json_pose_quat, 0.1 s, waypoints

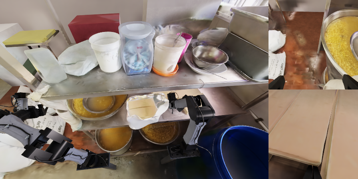R 346 -438 19, 27 -79 -55, -93 -37 6, 3. L 274 583 307, 84 -1 -54, 0 -100 2, 92. Camera -101 26 827, 65 -4 -76, -9 -100 -2
{"right": {"position": [0.346, -0.438, 0.019], "rotation": [0.287, 0.736, -0.485, 0.374], "gripper": 0.003}, "left": {"position": [0.274, 0.583, 0.307], "rotation": [0.010, 0.878, 0.008, 0.478], "gripper": 0.092}}

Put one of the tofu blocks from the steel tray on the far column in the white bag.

{"right": {"position": [0.318, -0.463, 0.031], "rotation": [0.275, 0.725, -0.497, 0.390], "gripper": 0.004}}
